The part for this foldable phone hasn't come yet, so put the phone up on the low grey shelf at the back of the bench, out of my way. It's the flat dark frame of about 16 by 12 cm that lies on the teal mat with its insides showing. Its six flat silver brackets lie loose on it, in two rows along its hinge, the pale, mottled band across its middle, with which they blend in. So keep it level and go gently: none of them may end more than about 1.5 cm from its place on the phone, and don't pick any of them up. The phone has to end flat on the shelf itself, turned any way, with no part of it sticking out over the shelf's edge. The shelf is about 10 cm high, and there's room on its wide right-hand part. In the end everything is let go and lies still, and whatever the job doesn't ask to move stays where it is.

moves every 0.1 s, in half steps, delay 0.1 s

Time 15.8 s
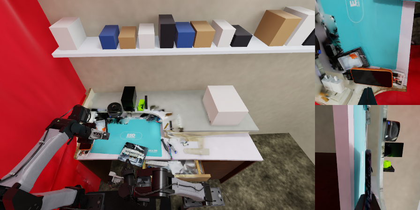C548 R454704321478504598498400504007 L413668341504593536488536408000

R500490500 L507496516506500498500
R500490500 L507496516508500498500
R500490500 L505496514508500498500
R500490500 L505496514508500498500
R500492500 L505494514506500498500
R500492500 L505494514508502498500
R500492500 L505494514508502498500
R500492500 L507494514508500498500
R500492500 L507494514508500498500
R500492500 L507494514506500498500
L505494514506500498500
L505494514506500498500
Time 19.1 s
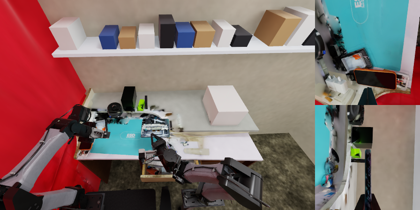C548 R496662341451504587496400503007 L413668343505592539488539409000

R570536500486462499493
R570522498490460503493
R572508498494460506493
R574496504502464506493
R577490508508468504493
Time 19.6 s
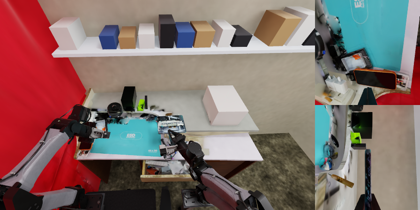C548 R520661348445502584499400502007 L413668343505592539488539409000

R577494508514474499493
R581492508520480495493
R577506508520486493493
R575514508518492491493
R560534507510494493493
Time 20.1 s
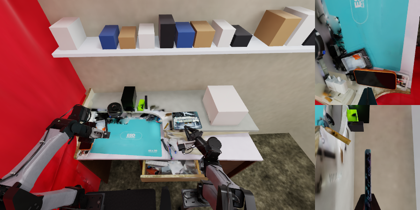C548 R542663354447499585499400499007 L413668343505592539488539409000

R552546505504498494493
R536556502496500498493
R528560500490502501493
R516552497488500501493
R510546497488500501493
